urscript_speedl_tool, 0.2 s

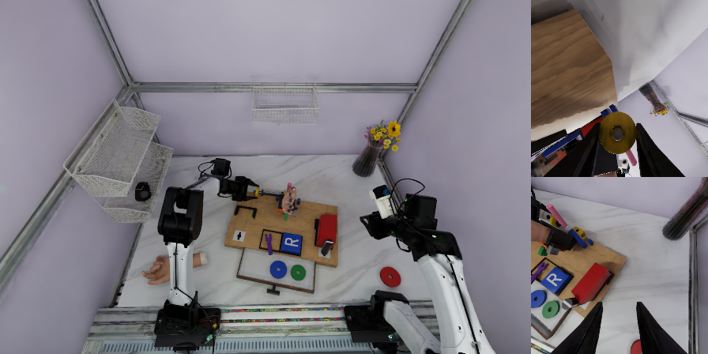R 347 665 379, -24 70 67, 94 0 33, 41. L -34 810 582, 81 55 22, 14 -54 83, 46. Camera 883, 1 77 63, 100 -1 0

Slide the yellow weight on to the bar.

speedl(in_tool([0.000, 0.000, 0.000, 0.00, 0.00, 0.00]), a=5) # right
rq_move(143) # right
speedl(in_tool([-0.016, 0.000, 0.023, 0.00, 0.00, 0.00]), a=5) # left
rq_move(151) # left
